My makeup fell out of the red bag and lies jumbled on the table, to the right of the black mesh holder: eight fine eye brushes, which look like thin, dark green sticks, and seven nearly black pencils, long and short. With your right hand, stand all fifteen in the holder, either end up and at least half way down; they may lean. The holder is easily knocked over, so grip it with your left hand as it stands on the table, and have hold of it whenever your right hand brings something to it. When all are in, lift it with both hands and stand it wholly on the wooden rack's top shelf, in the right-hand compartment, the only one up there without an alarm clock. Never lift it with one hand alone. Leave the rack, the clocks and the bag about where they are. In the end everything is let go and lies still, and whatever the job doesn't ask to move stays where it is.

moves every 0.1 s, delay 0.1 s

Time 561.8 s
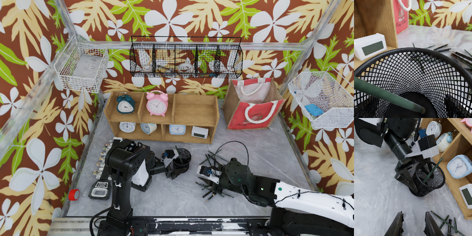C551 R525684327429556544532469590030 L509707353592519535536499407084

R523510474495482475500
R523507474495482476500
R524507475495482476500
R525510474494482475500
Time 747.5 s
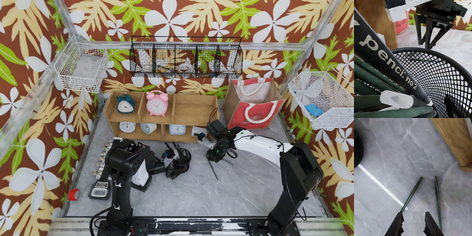C551 R544708359484598515567499574030 L509707353592519535536499407083

R501499492495499497500
R503498491495500497500
R504497491496500498500
R504497491496500498500
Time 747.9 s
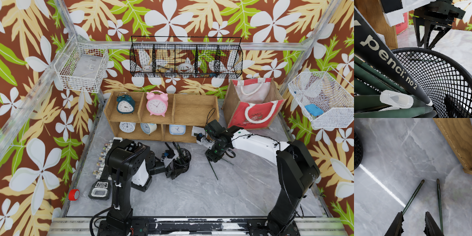C551 R543709359485598514567499575030 L509707353592519535536499407083

R503497491496500498500
R503497492496500498500
R502497495497500499500
R502498497
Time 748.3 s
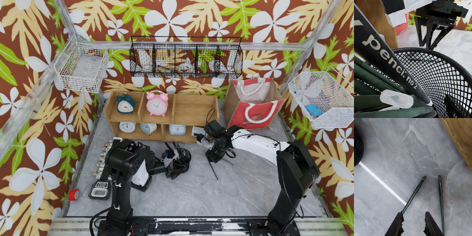C551 R544708358487598512567500575030 L509707353592519535536499407083

R501500498
hold
hold
hold
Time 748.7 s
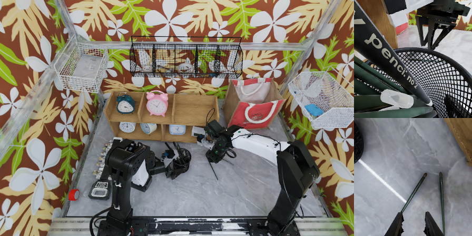C551 R544708357488599511567500575030 L509707353592519535536499407083

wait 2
R499502501
R499506500
R499509500
R500512499
R501515497
R502516496
R502517496
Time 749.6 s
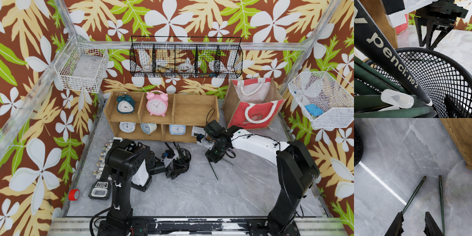C551 R544709358487598512567500574030 L509707353592519535536499407083

R501517496
R502517496
R502517496
R501517496
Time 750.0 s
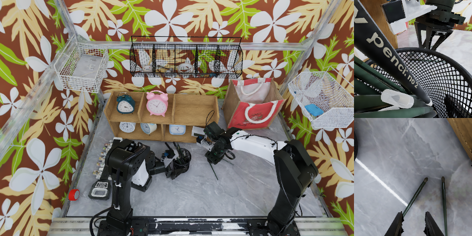C551 R544712358487598512567500574030 L509707353592519535536499407083

R502518496
R502518496
R502518496
R502516496
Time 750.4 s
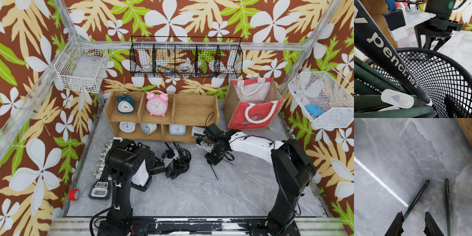C551 R544715357487598512567500574030 L509707353592519535536499407083

R502516496
R502517496
R502518496
R502518496
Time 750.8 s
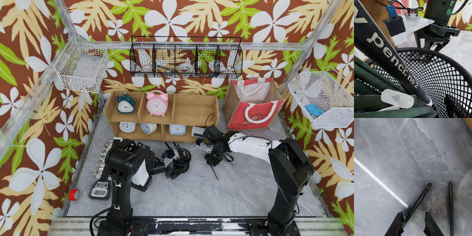C551 R544717358487598512567500574030 L509707353592519535536499407083

R502517496
R500500500500500500500
hold
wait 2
R500501500500500500483
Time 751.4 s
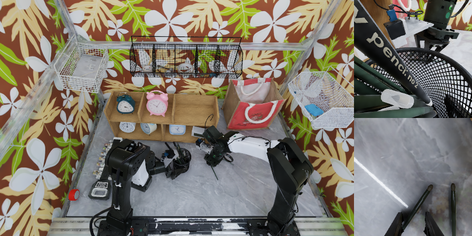C551 R544718358487598512567500574030 L509707353592519535536499407083

R500501500500500500483
R500501500500500500488
hold
hold
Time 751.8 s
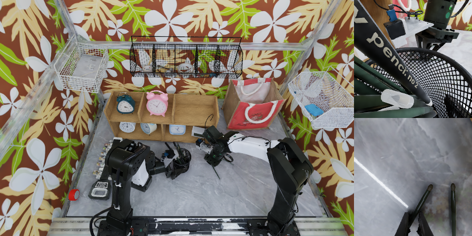C551 R544718358487598512567500574012 L509707353592519535536499407083

hold
hold
hold
R500501500500500500489
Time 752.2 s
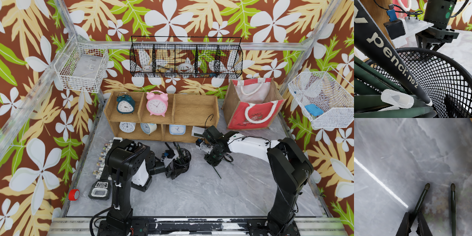C551 R544718358487598512567500574011 L509707353592519535536499407083

R500501500500500500489
R501490499
R501479499
R500465500
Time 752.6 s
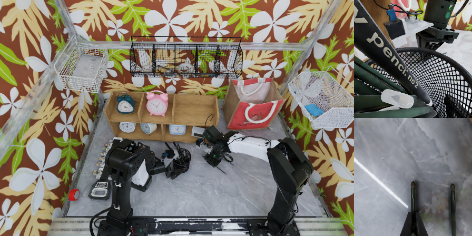C551 R544718358487598512567500574004 L509707353592519535536499407083

R500453500
R501452499
R503457496
R504472494
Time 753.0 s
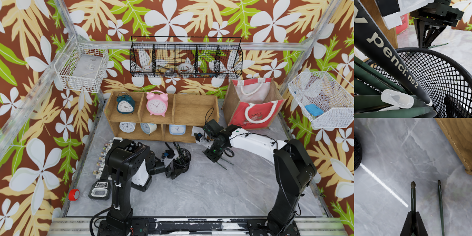C551 R543708359486598513567500574004 L509707353592519535536499407083

R505483493
R504489494
R502489496
R501489498
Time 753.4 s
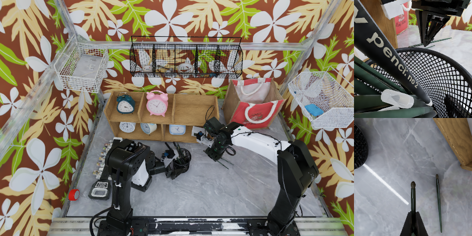C551 R544705358488599511567500574004 L509707353592519535536499407083

R500488499
R500489500
R499492500
R499496500
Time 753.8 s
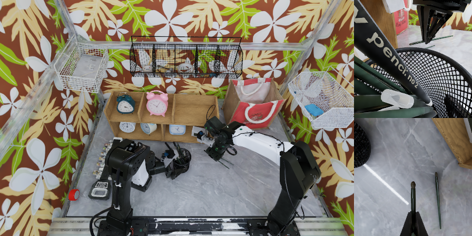C551 R544703358487599511567500574004 L509707353592519535536499407083

hold
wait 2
R495493500503500504497
R492485500507500507497
R486474499512500513497
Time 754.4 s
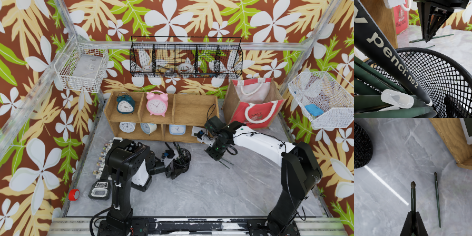C551 R543701358486598513567500574004 L509707353592519535536499407083

R482469498514500516497
R479468498515499519497
R476468501516500520497
R475469502516500520497
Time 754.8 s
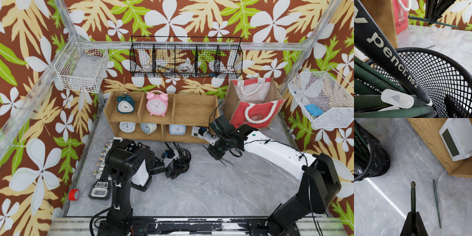C551 R539689356471592528567498574004 L509707353592519535536499407083

R474467503517500521497
R474465504518500521497
R474464505518500522497
R473462506519500522497
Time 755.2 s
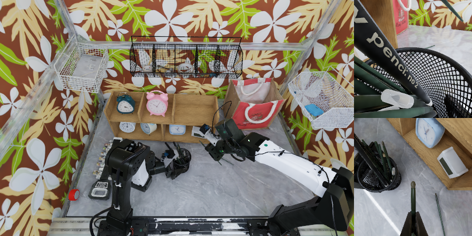C551 R533679355455579542566499575004 L509707353592519535536499407083

R473461506519500523497
R474459506520501523497
R475457507520501523497
R473458509521502523497
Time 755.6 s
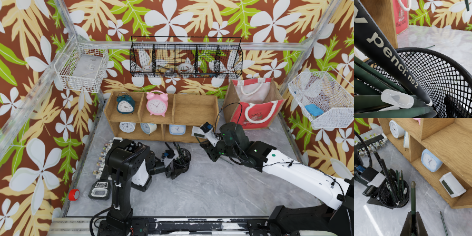C551 R526668354440560552565500576004 L509707353592519535536499407083

R472459510521502523497
R465471510520503522497
R459480511519503521497
R457497513517504519497
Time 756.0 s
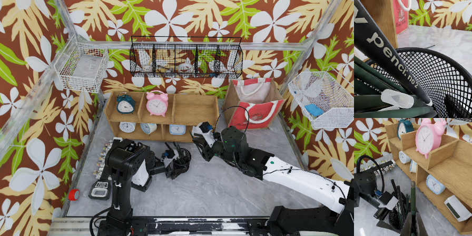C551 R516659353429538559564499577004 L509707353592519535536499407083

R459510514514504516497
R474507513511505513497
R486509510510505512497
R494513507509504511497
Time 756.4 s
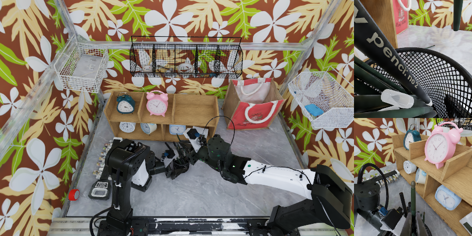C551 R504665355426526562564498577004 L509707353592519535536499407083

R499529504507504508497
R502540502504503506497
R504527502504503505497
R504522501504503506497
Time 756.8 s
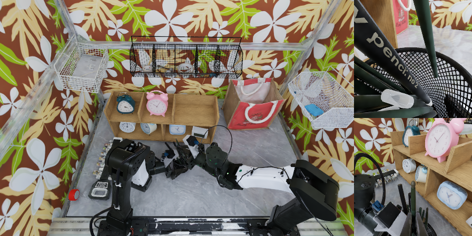C551 R503676354426522564565498576004 L509707353592519535536499407083

R505521501505502507497
R505527500504502505497
R506529499503502504497
R504513501503502505497
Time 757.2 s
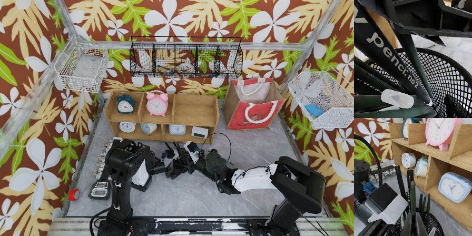C551 R504685354426520564565498576004 L509707353592519535536499407083

R503501502504502505497
R503496502504502505517
R504499502503502503517
R504502501502502502513
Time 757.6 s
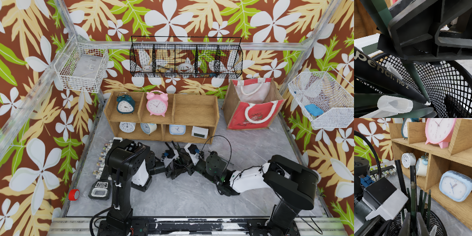C551 R504686354426517565565499576013 L509707353592519535536499407083

R504505501
R504505501
R503504501
R509492494500501499500
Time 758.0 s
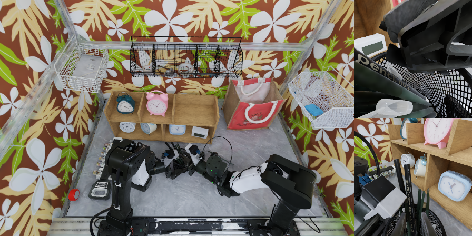C551 R505687354426516566566499575020 L509707353592519535536499407083

R515483487499500498500
R524470478498500496500
R530459473498500496500
R536469478495500491511
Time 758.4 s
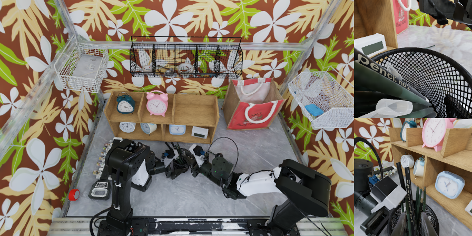C551 R510680350426515566567498575020 L509707353592519535536499407083

R541488484491500485511
R531510492490500483506
R533526501487499479500
R534530507486498478500
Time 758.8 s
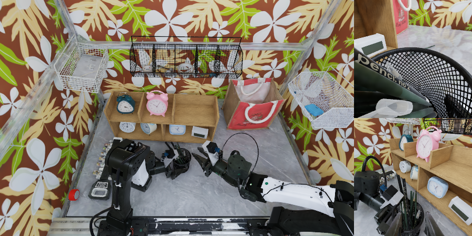C551 R520669346429520567568498573030 L509707353592519535536499407083

R534521508488497480500
R534511507489495482500
R533511506489494482500
R534512506488494482500
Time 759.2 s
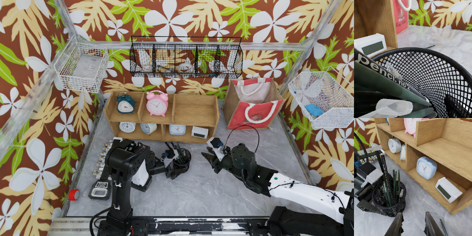C551 R532676351436540566570493572030 L509707353592519535536499407083

R535514505488493482500
R535513504487492482500
R534513503488492483500
R534515503487492482500
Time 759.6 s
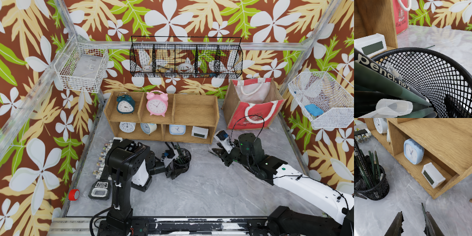C551 R545679358445557562569488572030 L509707353592519535536499407083

R535516502486492482500
R534514503486493483500
R534516503485493482500
R534519502484493481500
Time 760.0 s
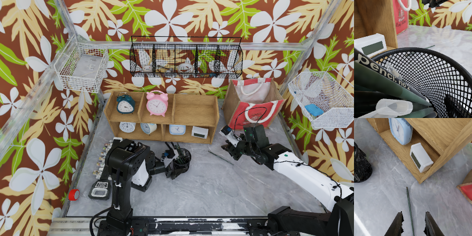C551 R557684363457572554566484573030 L509707353592519535536499407083

R526515498487493485500
R513523495486494483500
R502529493485495480500
R493533495485496480500
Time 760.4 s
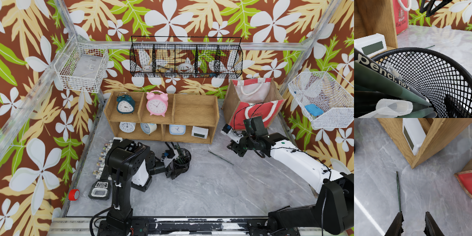C551 R564691366468584544561483577030 L509707353592519535536499407083

R491530493487498481500
R493522492490500484500
R496515494492501487500
R500507495494502492500
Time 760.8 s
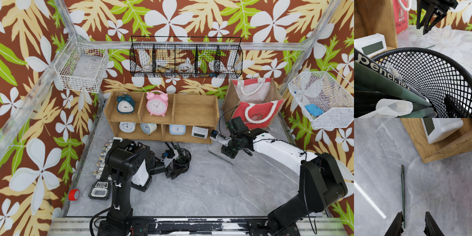C551 R559702366483593532554482582030 L509707353592519535536499407083

R501506495494502493500
R500505494494502494500
R497505494494501494500
R498505493494501495500
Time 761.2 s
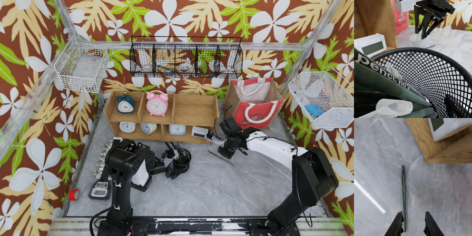C551 R557705366489595530553480582030 L509707353592519535536499407083

R499504493494501495500
R499504494494501495500
R499504494494501495500
R500502493495501496500
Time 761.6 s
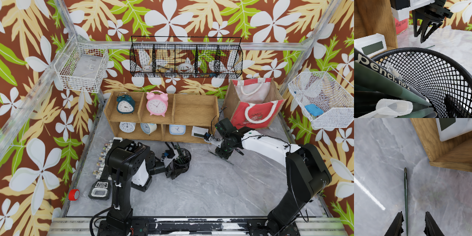C551 R556707367493596528553480583030 L509707353592519535536499407083

R502500492495501497500
R503498493496501498500
R503497493496501498500
R503497493496500498500
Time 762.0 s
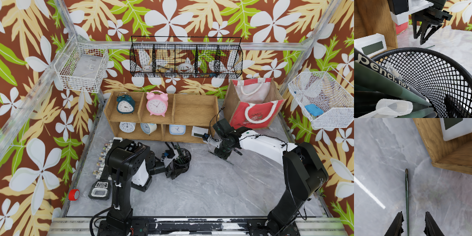C551 R555708366495596527553480582030 L509707353592519535536499407083

R502497493496500498500
R502498493496500499500
R502500494497500499500
R502501495
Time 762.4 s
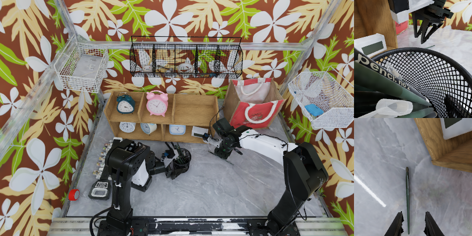C551 R556707366496597526553480583030 L509707353592519535536499407083

R501500498
hold
hold
hold
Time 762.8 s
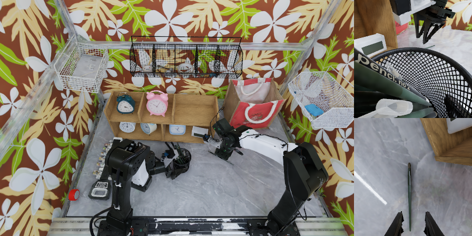C551 R556708364497597524553481583030 L509707353592519535536499407083

hold
R499503501500500500493
R498506501500500500493
R497508501
R497509502
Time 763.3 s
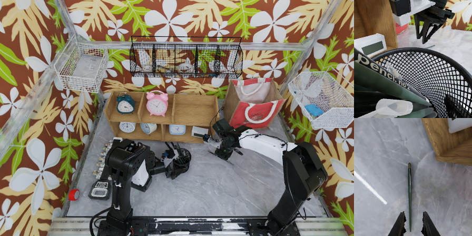C551 R556708364497597523553482583024 L509707353592519535536499407083

R496510502
R497509501
R498510499
R500512498
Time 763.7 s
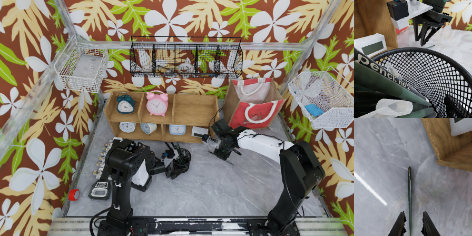C551 R555710365497597524553481583024 L509707353592519535536499407083

R501514497
R502516496
R501516497
R501516497
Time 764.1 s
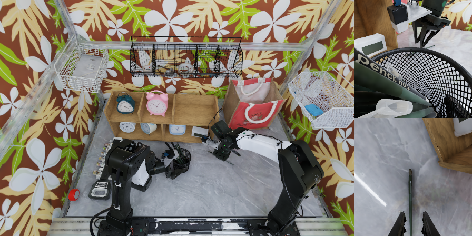C551 R555712366496597524553481583024 L509707353592519535536499407083

R501516497
R502516496
R502515496
R501515497
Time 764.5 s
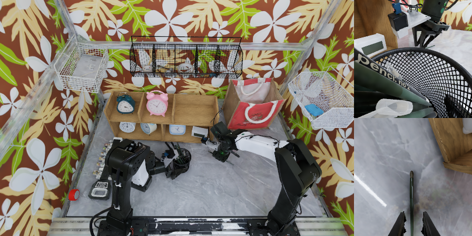C551 R555715366496597524553481583024 L509707353592519535536499407083

R501515497
R502516497
R502516496
R502516496
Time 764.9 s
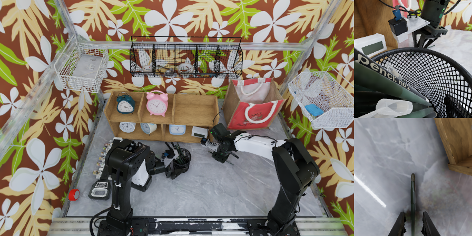C551 R555718366496597524553481583024 L509707353592519535536499407083

R500500500
hold
hold
hold
R501503499500500500484
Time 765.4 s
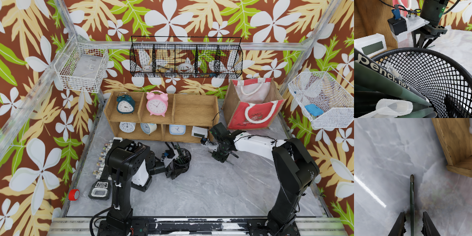C551 R555717366496597524553481583024 L509707353592519535536499407083

R501504499500500500484
R500503499500500500492
R501503499
R501503499500500500495
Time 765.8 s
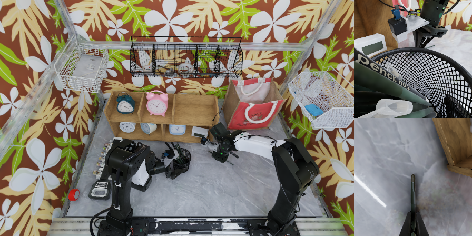C551 R555717366496597524553481583006 L509707353592519535536499407083

R500503499500500500495
R500492499
R501481499
R501467499
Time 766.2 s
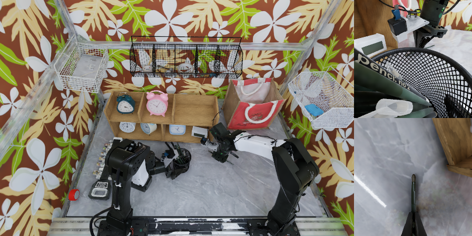C551 R555717366497597524553482583002 L509707353592519535536499407083

R500455500
R500451500
R501455498
R502470495
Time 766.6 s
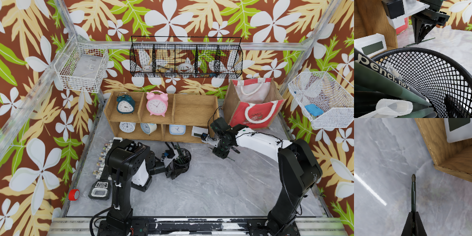C551 R554708367496597524553481583002 L509707353592519535536499407083

R503482494
R502488495
R501488498
R500487500
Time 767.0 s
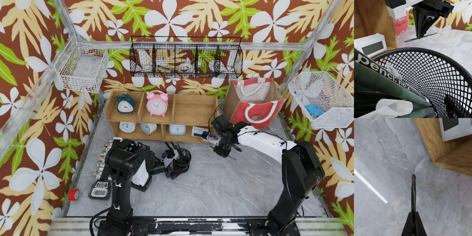C551 R555705366498598522553482583002 L509707353592519535536499407083

R499488501503500502499
R499490502
R499495501
hold
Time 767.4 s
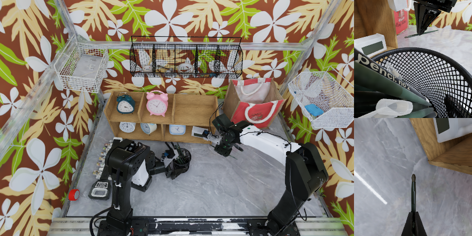C551 R555702366496597524553481583002 L509707353592519535536499407083

hold
hold
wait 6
R500504501500500499522
R501507501501500498522
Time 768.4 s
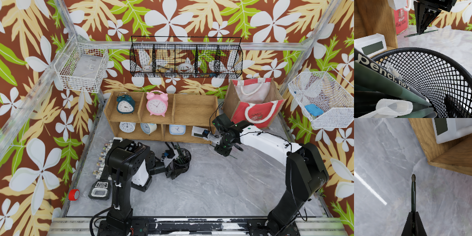C551 R555701366496597525553481583005 L509707353592519535536499407083

R502510501502500498516
R503513501502500497500
R505516500502500496500
R505515501503500496500
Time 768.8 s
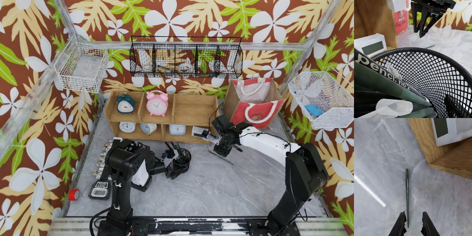C551 R554703367496596527553479582023 L509707353592519535536499407083

R505515501503500496500
R506515501503500496500
R506514502503500496500
R505515501503499495500
